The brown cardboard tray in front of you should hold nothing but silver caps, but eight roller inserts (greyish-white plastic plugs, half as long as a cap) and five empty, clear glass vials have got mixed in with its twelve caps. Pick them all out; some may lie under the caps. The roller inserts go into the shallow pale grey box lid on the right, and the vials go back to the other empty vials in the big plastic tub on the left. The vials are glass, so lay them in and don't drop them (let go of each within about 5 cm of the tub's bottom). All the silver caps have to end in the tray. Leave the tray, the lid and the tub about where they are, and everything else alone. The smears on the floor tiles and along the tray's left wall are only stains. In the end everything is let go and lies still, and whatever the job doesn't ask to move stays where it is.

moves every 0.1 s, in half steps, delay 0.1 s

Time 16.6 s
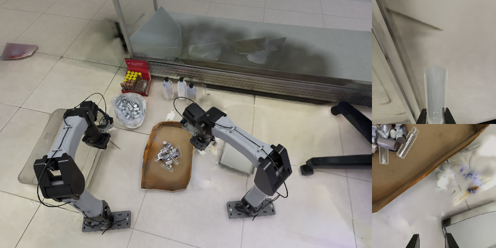C558 R511710348493599515564493576027 L401719350499600498595500469016

R430510506502476500500 L432498528500498500500
R416520501500470498500 L416498531502494500500
R436514502500476500500 L438500526
R436514504500476500500 L440500524502498502500
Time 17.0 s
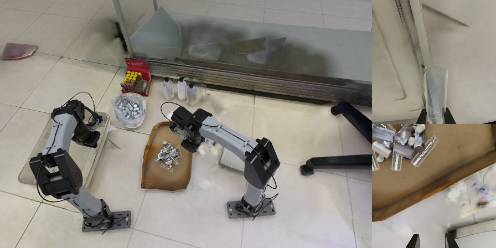C558 R502715348495599511555494583027 L390719351499600498597500474016

R428512504500474502500 L432498526502496502500
R414522499498468500500 L412500527500492502500
R434518498498474500500 L434502524
R432518496496474500500 L434506524500498502500
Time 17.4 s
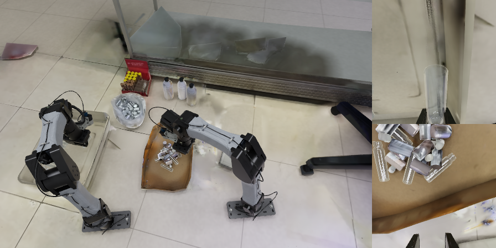C558 R493720347497600508544494589027 L379719353499600498598500479016

R426516497496472502500 L430508526502496500500
R416524493494468500500 L414510527502494502500
R436520490494474500500 L435512520
R442516492496476500500 L447516521500498500500
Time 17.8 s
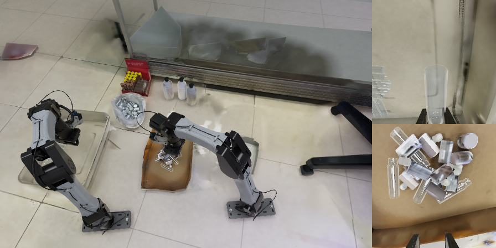C558 R483725347498600505533496594027 L367720355499600498599501483016

R446508495498478502500 L453518521502498500500
R444510495498478502500 L451520521502496500500
R452512491496480502500 L455520519
R458510493496484502500 L463516522502498502500
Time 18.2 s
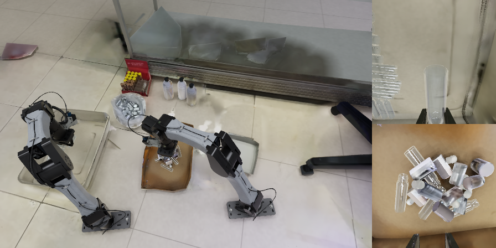C558 R476728347499600503524497597027 L360722355500600497599500486016

R464504496496486502500 L469514520
R466502496498488504500 L473514520
R468502494498488504500 L473514520502498502500
R470502492498488502500 L471516520
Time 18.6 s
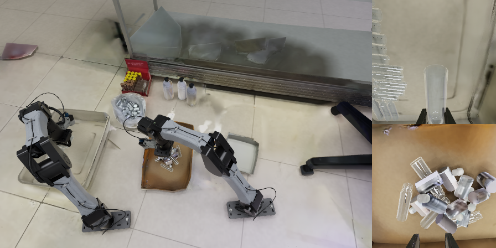C558 R472730347501600501520499598027 L357724355500600496599499487016

R468502492498488502500 L471516520
R470502494498488502500 L473516518
R476500495498490504500 L477512521
R480498495500494504500 L481508521
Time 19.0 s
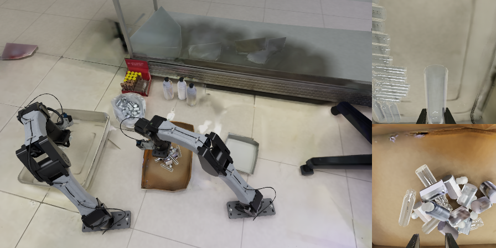C558 R470731346501600500516499599027 L355725355501600496599499488016

R484496495500494504500 L483506521
R486496495498494504500 L485508519
R486498495498496504500 L485508519
R486496495500496504500 L489508511
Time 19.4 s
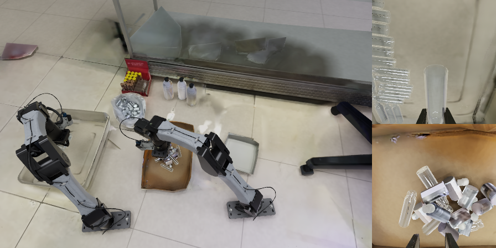C558 R470731346501600500515500599027 L354726357500600497599500487016

R488498495 L494504508
R492500498 L496500504
R494500500 L498498504
hold
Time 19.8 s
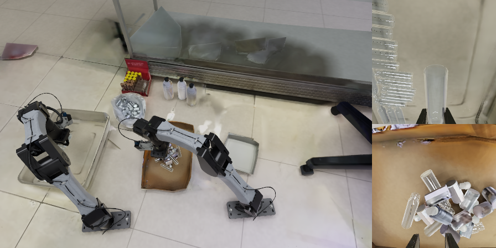C558 R468731345500600500514500599027 L353726358499600497599500487016

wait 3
R498506502
R496512502
R494514502
R492516502
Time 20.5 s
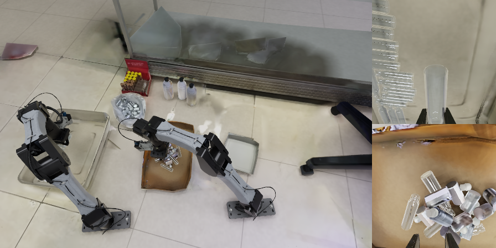C558 R468732345501600499514500599027 L353726358499600497599501487016

R490516501502498502500
R490514501
R496514498
R500518498500500500500
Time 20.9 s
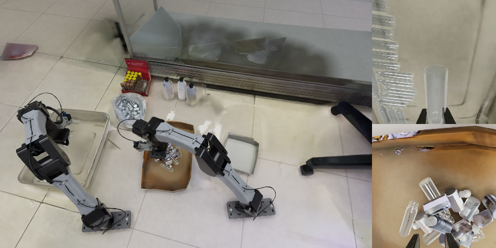C558 R466733346499600500513500599027 L353726358499600497599501487016

R504518496
R508518495
R510514495
R508512495
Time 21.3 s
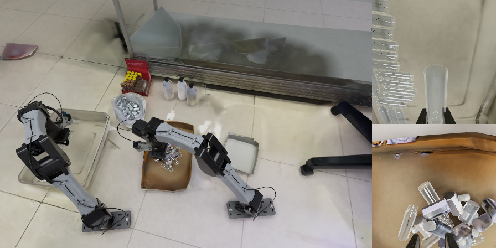C558 R466734346498600501513499599027 L353726358499600497599501487016

R508512495
R508512495
R506508496
R502502498
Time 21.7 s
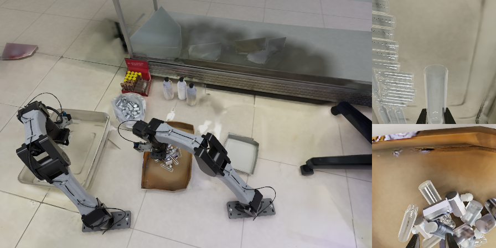C558 R466735346499600500513500599027 L353726358499600497599501487016

hold
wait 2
R504508496 L500516500
R508518495498500498500 L500530500
R508516495 L502560496
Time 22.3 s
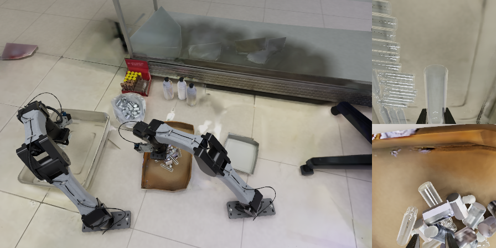C558 R467738345500600500513500599027 L352726359498600499599502487016

R500506500 L509588485494498496500
L513578481492498494500
R498502502502500502500 L515574479490498493500
R496502504 L511572483494498496500
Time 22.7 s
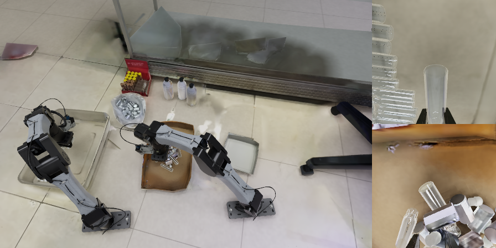C558 R467740345500600499513501599027 L352737360497600500599503487016

L511566483494498496500
R496496502 L513556479492498494500
R496496502 L511534483492498496500
R496496502 L511520485494498496500
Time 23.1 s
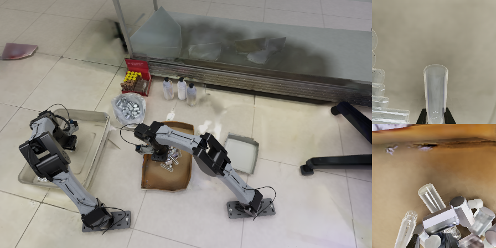C558 R467740345500600499513501599027 L352745360498600499599502487016

R496496502502500502479 L511516485496498496500
R496496504502500502479 L509514485
R498496502502500502492 L511514485
R500496502502500502493 L511512485496498496500
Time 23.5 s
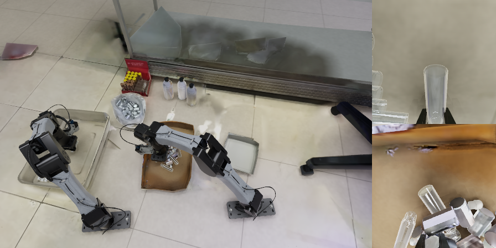C558 R467740345500600500513500599014 L352745360498600499599502487016

R500496502500500502493 L507508488
R502496500 L504504494
R502494500 L502500498500500500514
R502494500 L500498498500500500514
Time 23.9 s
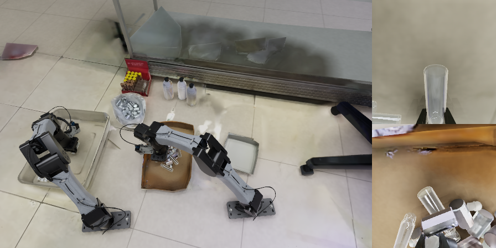C558 R467740345499600500513500599014 L353747358499600497599500488018

R506472500 L500478502504504496509
R508452502 L500458502508506495500
R532430508502500502490 L502418506519514489500
R547412519507500508490 L499378514531522488500
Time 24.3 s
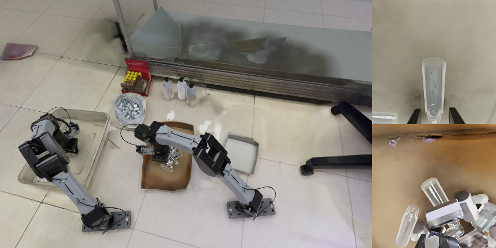C558 R469739344503600498513502599014 L354747356503600495599497488029

R549424517507500508490 L506358526541526490500
R547450517506502504490 L520358531545528493500
R539480512 L534378528539528490500
R528496508 L555402521535528488500
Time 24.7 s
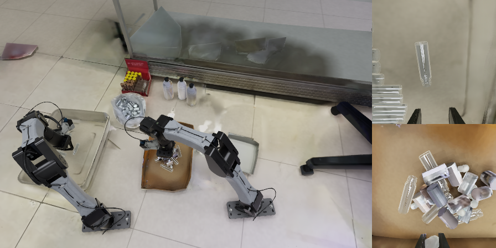C558 R474729345498600500513500599014 L355733355510599506598492481029

R515494509 L567416518535526490500
R507488510 L579424513533524490500
R505486510 L594438508531526486500
R505486512 L604452508529526484500
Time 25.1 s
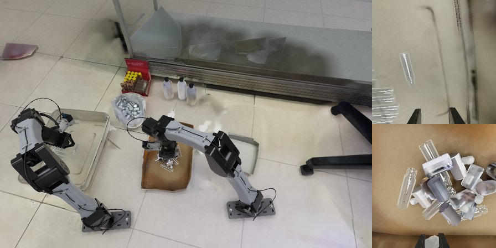C558 R477730345501600499513501599014 L364721356517597520595489470029

R505486512 L600460510527526486500
R505486510 L573464511523520489500
R504492508 L564466510521518491500
R502498504 L560470510520518493500
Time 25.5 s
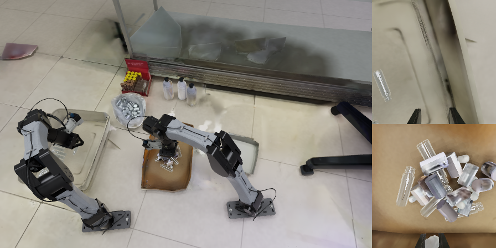C558 R478728345499600500513500599014 L376717356526593526591486461029

L560470508520518493500
L554468507518516495500
L548470507516514495500
L542474507514512497500
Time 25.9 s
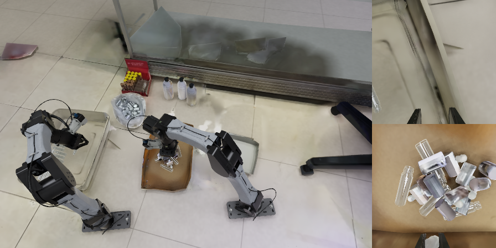C558 R478728346499600501513500599014 L382716356530590530589485456029

L538476506514512497500
L536476506514512497500
L536476506514512497500
L536476506512512497500
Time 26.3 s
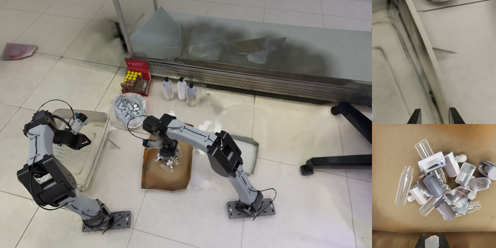C558 R478728346499600501513499599014 L385715356532589532587485454029

L532476506512510499500
L526478506510510499500
L522478503510508499500
L520480505508508498500
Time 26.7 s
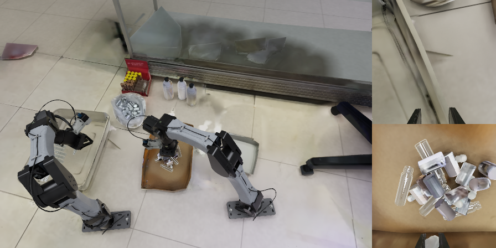C558 R478728346499600501513499599014 L387714356534588533587485452029

L518480503508508500500
L518480503508508500500
L518480503508508500500
L514484503508506500500
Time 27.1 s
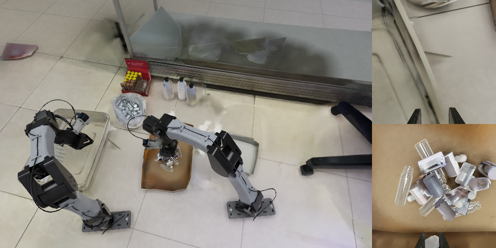C558 R478728346499600501513499599014 L388713356534588534586485451029

L510490503504504500500
L506496500
hold
hold
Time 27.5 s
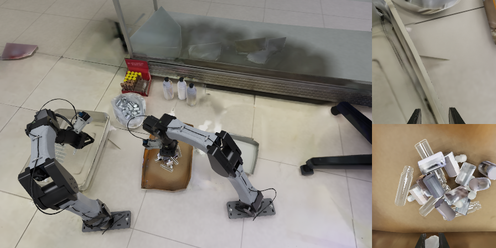C558 R478728346499600501513499599014 L389712356535587536585487449029

hold
R520500501500502500490
R540498504500506500490
R566490506500510500490
R575474511502512504490
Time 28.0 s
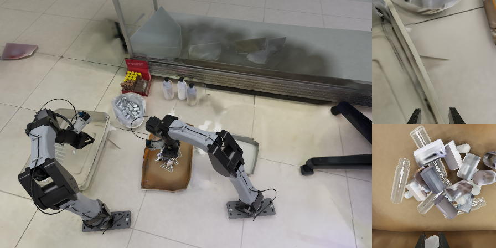C558 R481730346501600499514500599014 L389712356535587536585487449029

R577470511504512504490
R580476509504512504490
R582484507502512502490
R584486507502512502490
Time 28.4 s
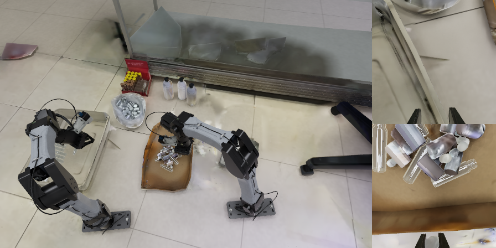C558 R496728348500600500524500597014 L389712356535587536585487449029

R582488509502512502490
R582488507502512502490
R582490507502512502490
R582490509502510502490
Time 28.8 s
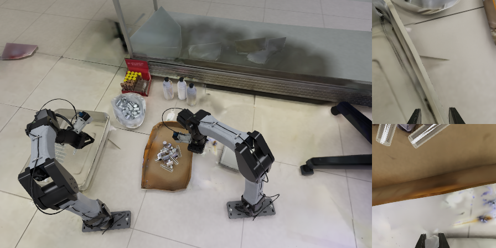C558 R509727349500600500532500595014 L390712356535587536585487449029

R582492509502510502490
R582492509502510500490
R582494507502510500490
R580494507502508500490
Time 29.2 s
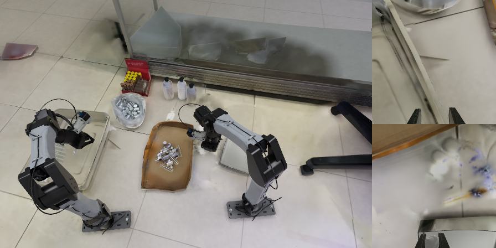C558 R526727351500600500542500591014 L390712356535587536585487449029

R582494507502508500490
R582494509502508500490
R582494509502508500490
R582496509502508500490
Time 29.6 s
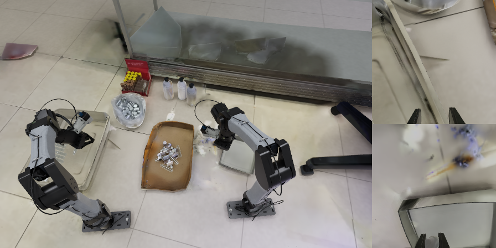C558 R540726353500600500550500586014 L390712356535587536585487449029

R582496509502508500490
R582498507502508500490
R582498507502506500490
R578512507502506500490
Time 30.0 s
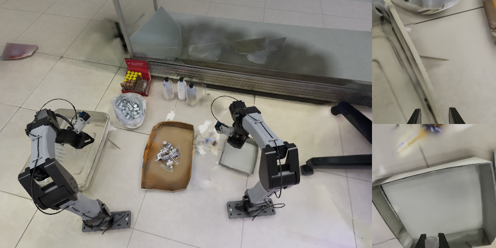C558 R555727355500600500558500581014 L390712356535587536585487449029

R574526509502506500490
R566534504500506500490
R548554501498506500490
R530574498496508500490
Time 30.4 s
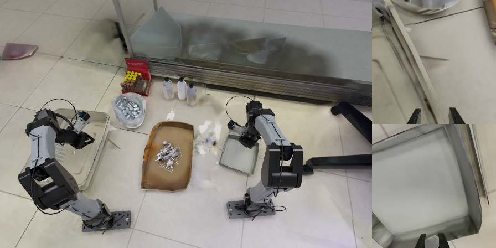C558 R567729357500600503564498577014 L390712356535587536585487449029

R517572491492506502490
R507558486490506501490
R502546492494506502490
R498532494494504502490
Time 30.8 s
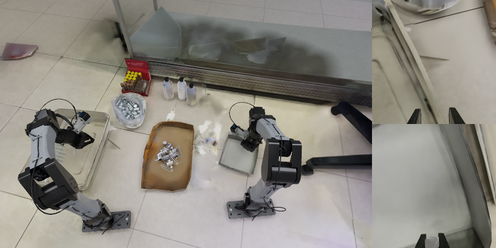C558 R571740357500600504567497574014 L390712356535587536585487449029

R498520492494504502490
R498510494494504502514
R498510496496504502514
R496486496496506502511
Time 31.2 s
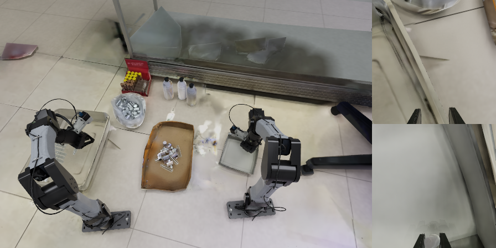C558 R571742357500600503567498574021 L390712356535587536585487449029

R494464496496510502500
R466430502498516502500
R439398520506520500500
R418410529512522501473
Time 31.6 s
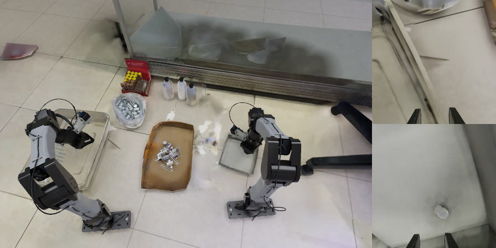C558 R569738354500600495570504571027 L389712356535587536585487449029

R410440527514524501473
R409466514508524502493
R433476510506520502500
R433478512506522502500
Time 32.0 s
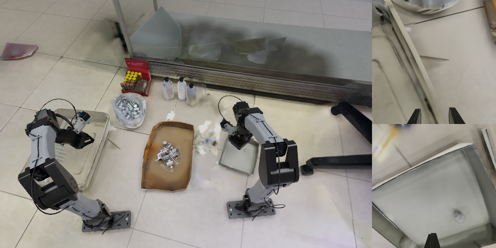C558 R556730356500600499575500567000 L389712356535587536585487449029

R423482511504522502500
R407484510504520502500
R429490510502518502500
R429490508500520502500
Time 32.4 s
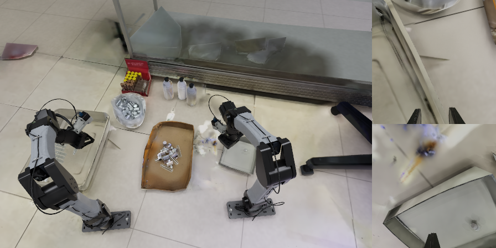C558 R544729356500600501579499562000 L389712356535587536585487449029

R421490509500522502500
R405488508502520502500
R428490506502518502500
R430490506502520502500
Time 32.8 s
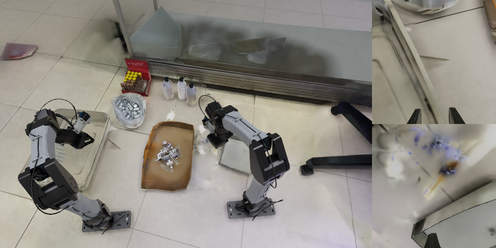C558 R532729356500600501583499556000 L389712356535587536585487449029

R421490507500520502500
R405490508500520502500
R426490505500516502500
R428490504502518502500
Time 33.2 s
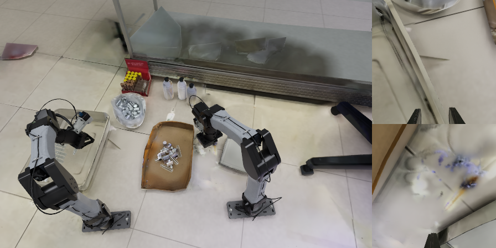C558 R521729357501600501586499551000 L389712356535587536585487449029

R420490505502518502500
R404492504502518502500
R426494501500516502500
R426494501500518502500
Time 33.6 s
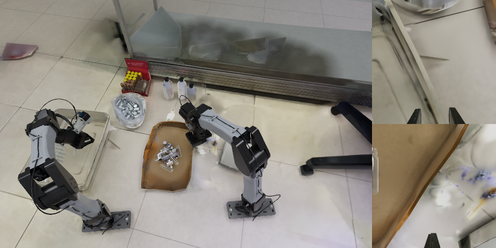C558 R508729357500600501589499545000 L389712356535587536585487449029

R420490503500518504500
R402492502502518504500
R424494497500516504500
R424494497500516502500
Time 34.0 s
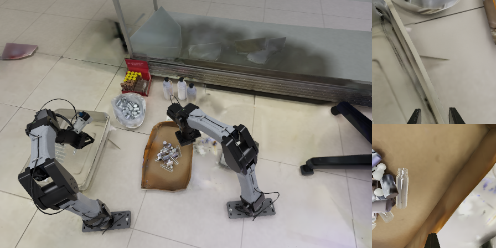C558 R497728358500600502592499539000 L389712356535587536585487449029

R418494499500518502500
R402496502500518504500
R422498495500514502500
R424502497500516502500
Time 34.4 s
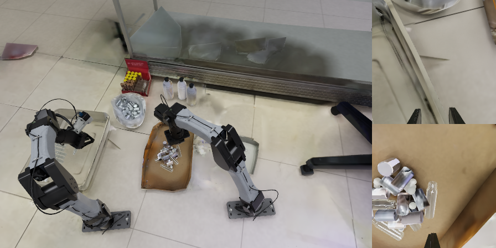C558 R484728359500600502594499533000 L389712356535587536585487449029

R418502497500516502500
R404508498500516504500
R426510493500514504500
R440526492500514502500
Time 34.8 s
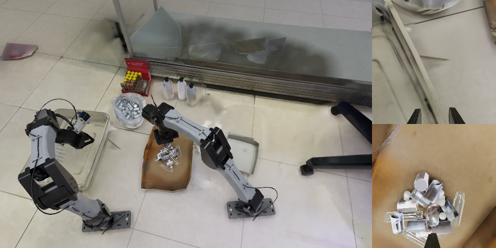C558 R472729359500600502596500527000 L389712356535587536585487449029

R452532493500514502500
R452538493500512502500
R456538491500510502500
R464524494500508502500
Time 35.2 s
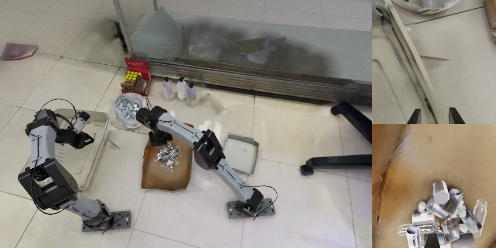C558 R467734359501600501598499521000 L389712356535587536585487449029

R470520494502506502500
R478518495
R480520493
R485524491
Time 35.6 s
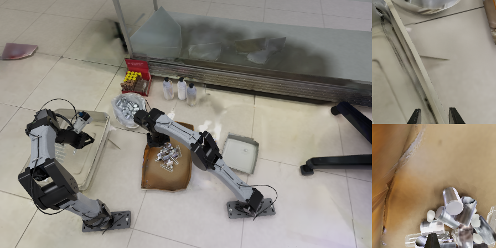C558 R463737359499600502598500518000 L389712356535587536585487449029

R489526489
R493528488
R495532488
R495532486
